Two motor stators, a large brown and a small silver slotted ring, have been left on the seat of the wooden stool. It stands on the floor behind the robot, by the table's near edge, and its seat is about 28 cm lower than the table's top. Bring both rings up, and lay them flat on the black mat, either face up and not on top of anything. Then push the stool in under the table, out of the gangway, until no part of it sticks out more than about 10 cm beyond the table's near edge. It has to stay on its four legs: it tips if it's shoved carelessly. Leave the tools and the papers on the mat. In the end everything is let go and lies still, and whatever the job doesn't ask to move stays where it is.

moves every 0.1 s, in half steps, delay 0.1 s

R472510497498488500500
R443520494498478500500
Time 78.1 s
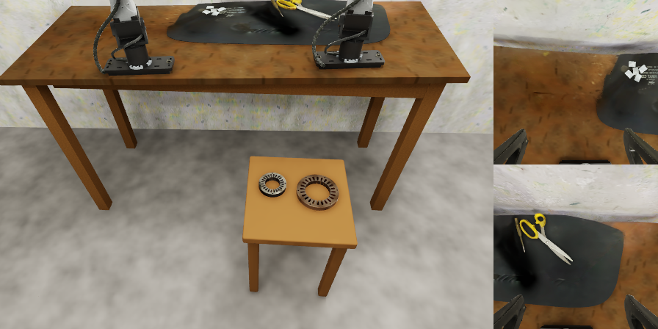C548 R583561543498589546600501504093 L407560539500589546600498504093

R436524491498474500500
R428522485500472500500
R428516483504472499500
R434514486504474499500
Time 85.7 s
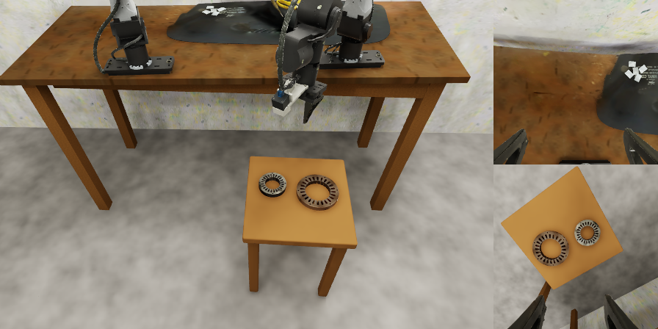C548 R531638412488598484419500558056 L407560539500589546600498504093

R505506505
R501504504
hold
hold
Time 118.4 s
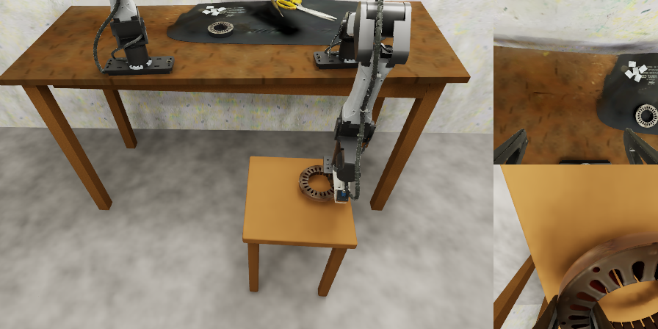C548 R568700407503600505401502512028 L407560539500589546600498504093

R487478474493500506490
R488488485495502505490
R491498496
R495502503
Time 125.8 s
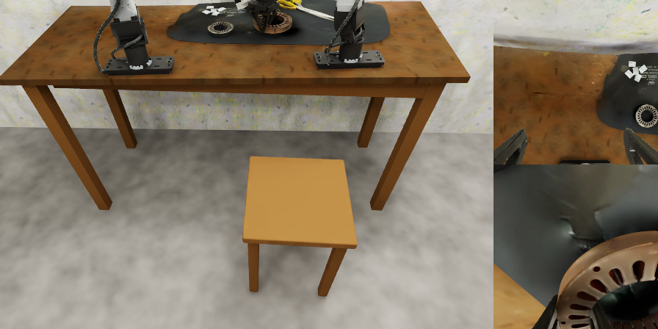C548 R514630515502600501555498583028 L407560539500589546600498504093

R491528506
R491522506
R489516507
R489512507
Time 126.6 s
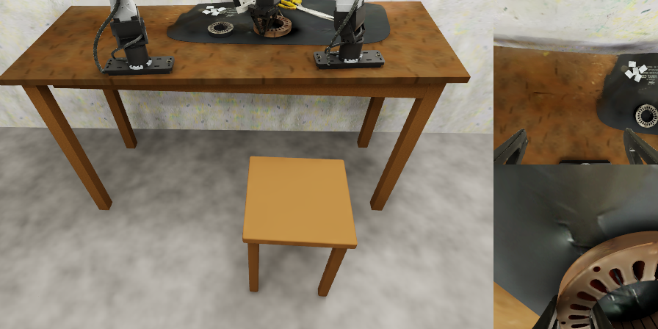C548 R514633515502600500555498583028 L407560539500589546600498504093

R491502504
R490498502
R490498502
R492498502
R492498502
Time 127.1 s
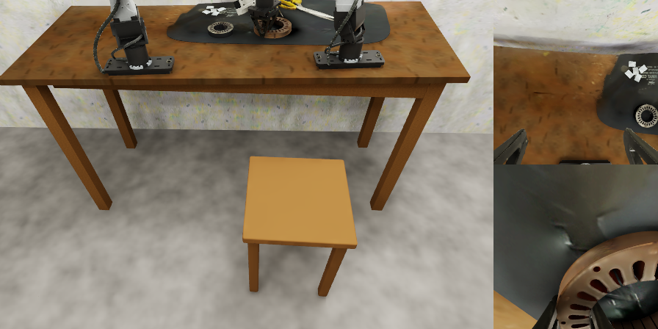C548 R514634515503600500556499583028 L407560539500589546600498504093

R494498501
R496498501
R496500501
R496500501
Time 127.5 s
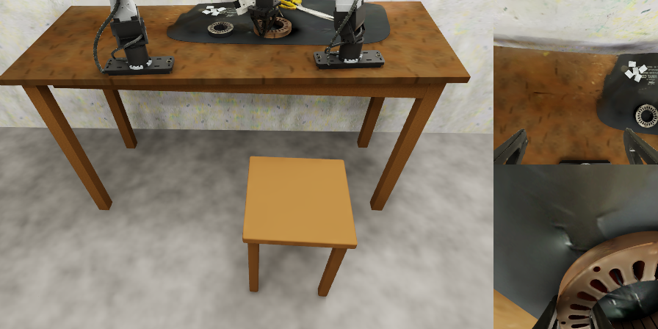C548 R514634515503600499556499583028 L407560539500589546600498504093

R496500501
R496500501
R496500501
R496500501
R496500501
R496500501
R496500501
R496500501500498500520
R496500501500498500520
R496500501500498500518
R515510488495500495500
R526516479492498492500
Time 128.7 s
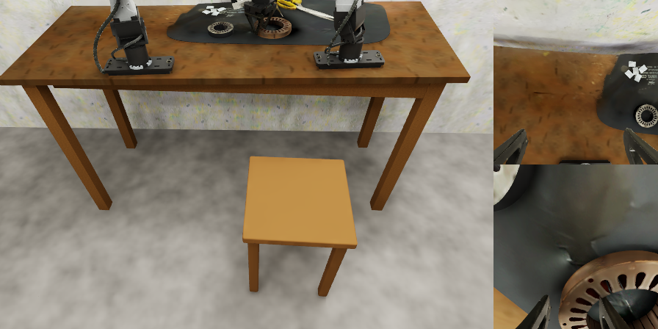C548 R510632518498600503556499583047 L407560539500589546600498504093

R526516479491498490500
R522492482492500492500
R515464488495500495500
R511430479495496497500
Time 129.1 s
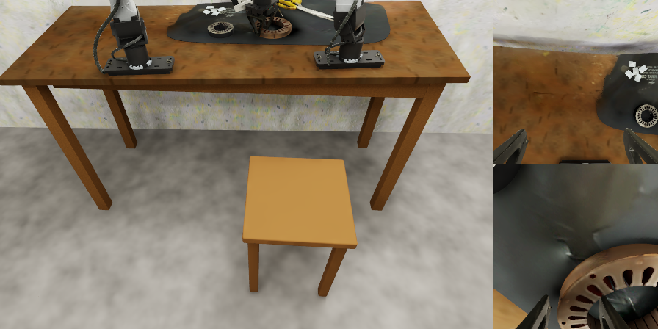C548 R512633517501600501556499583047 L407560539500589546600498504093

R503398472498492500500
R504398451501482504500
R511416427500474502500
R522442406498468499500
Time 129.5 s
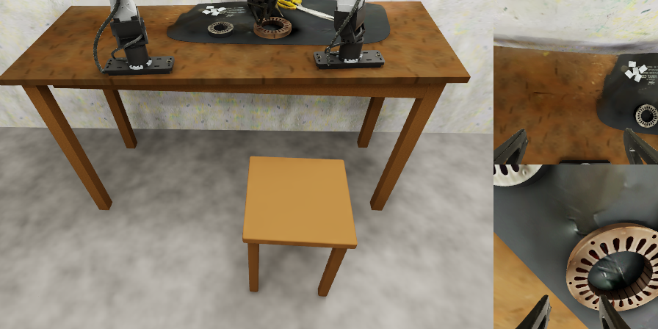C548 R512621513500600501552499585047 L407560539500589546600498504093

R523466428497478495500
R529482429497476495500
R530488424497472497500
R530490416498468499500
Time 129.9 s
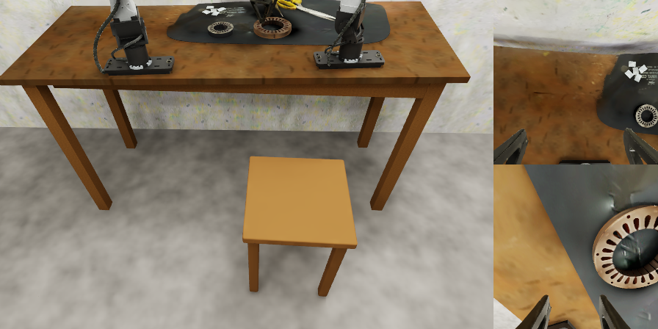C548 R514616502501600501540499592047 L407560539500589546600498504093

R525486411498462500505
R519486413499458502505
R516490432498466500500
R510494432498464500508
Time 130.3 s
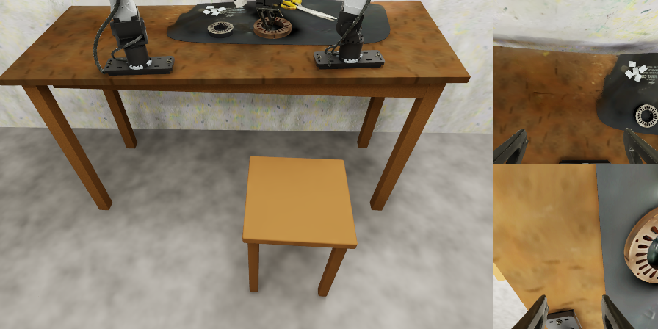C548 R517615487500600501517499599051 L407560539500589546600498504093

R500494428498460500508
R488496412498452500512
R477494411499452502508
R480494437499466502505
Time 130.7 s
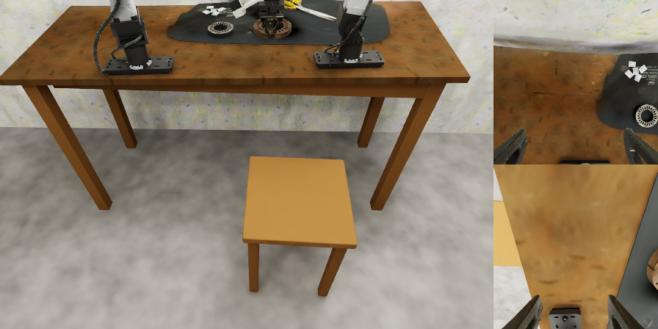C548 R516614476500600501496499600064 L407560539500589546600498504093

R466494440499470502509
R455494435497468505509
R451492428497466505505
R452494423497466505508
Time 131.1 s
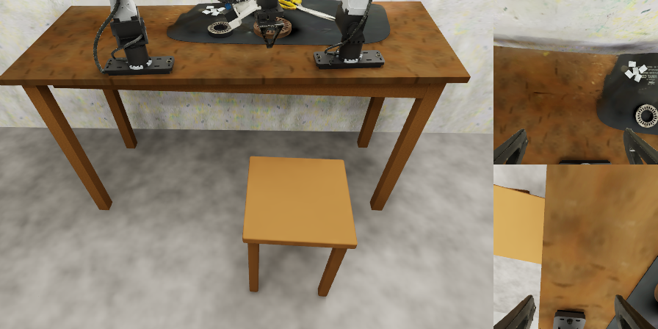C548 R513615466501600501478499598075 L407560539500589546600498504093

R453494421497468505508
R451496413497466505500
R465496437497476505500
R473498435497476505505
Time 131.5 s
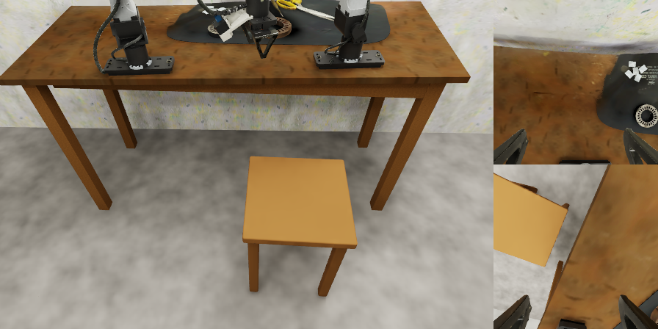C548 R506615454500600501461499592083 L407560539500589546600498504093

R480498429497474503505
R477500409497468503500
R482500430497476503500
R491504430497476503500
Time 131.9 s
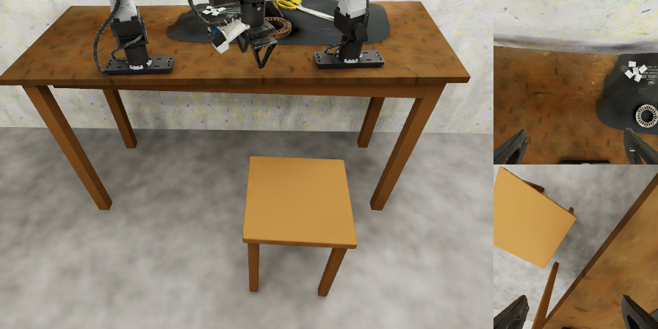C548 R504616443499600501448499585087 L407560539500589546600498504093

R496504427497476503500
R495508408495470503500
R497506424497474503500
R503508429495476503506
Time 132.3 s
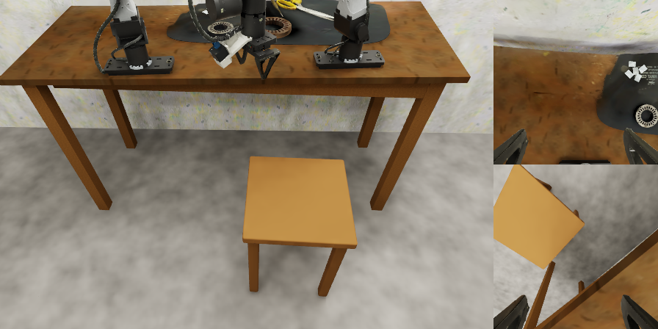C548 R504618433499600501436499577087 L407560539500589546600498504093

R508508426495474503506
R514510410494470501500
R511508421494474501500
R511512423494476501500
